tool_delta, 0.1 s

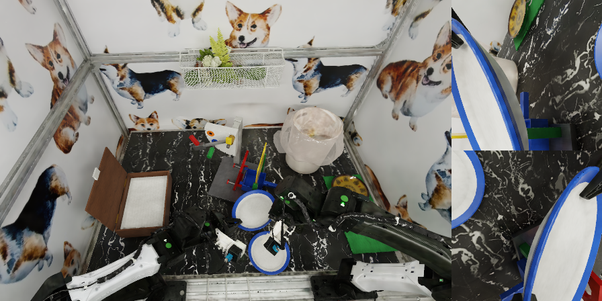R 133 670 293, -41 86 30, -75 -50 42, 5. L 27 715 292, 85 36 39, -18 88 -44, 4. Camera 894, -1 77 63, 100 1 0

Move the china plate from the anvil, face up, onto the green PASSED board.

R502499499500501499495 L500504500498500498496
